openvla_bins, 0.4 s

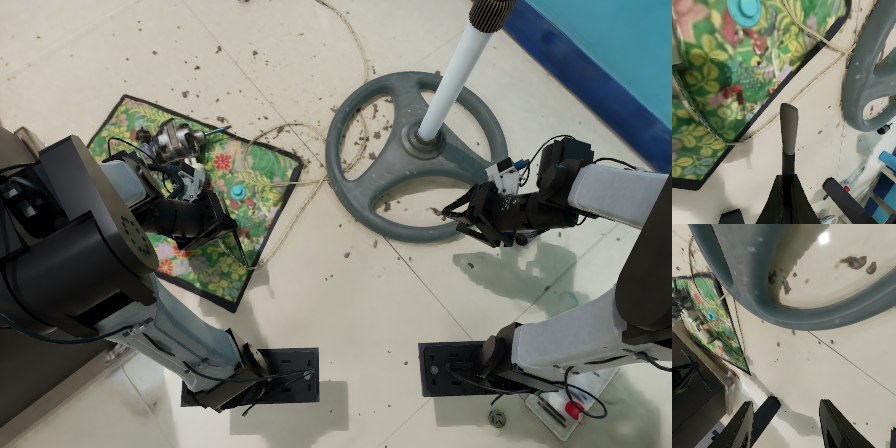R 214 -8 717, -61 8 79, 68 56 47, 47. L -195 2 744, 50 10 86, 77 -51 -39, 6. Camera 859, 2 -26 -96

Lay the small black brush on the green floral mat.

167 131 142 114 160 141 133 96 140 142 116 93 115 0
